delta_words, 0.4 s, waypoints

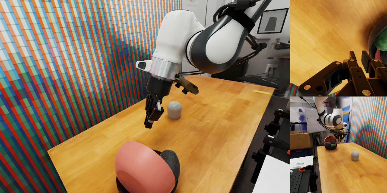R -13 295 396, -32 94 -14, 16 -9 -98, 18. Camera 424, -4 44 90, 100 8 0

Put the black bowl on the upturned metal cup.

R left 41 down 12 near 32 tipnear 7 ccw 20 tipright 3
